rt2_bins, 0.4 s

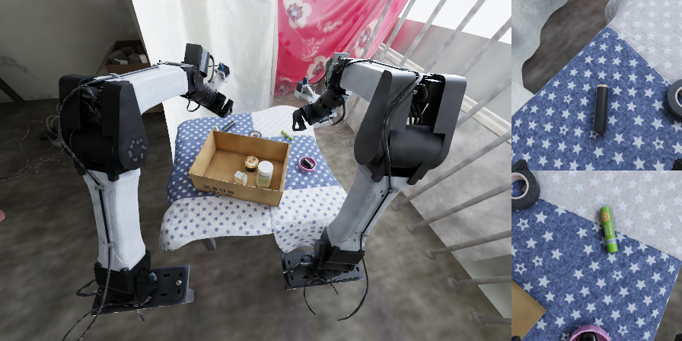R 436 -271 158, 39 16 -91, 40 -92 1, 95. L 546 32 166, 58 -32 -75, -61 -78 -14, 95. Camera -65 -17 580, 59 -10 -80, -11 -99 4

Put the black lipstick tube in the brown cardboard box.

0 154 129 101 129 129 144 0 158 119 114 129 128 125 0
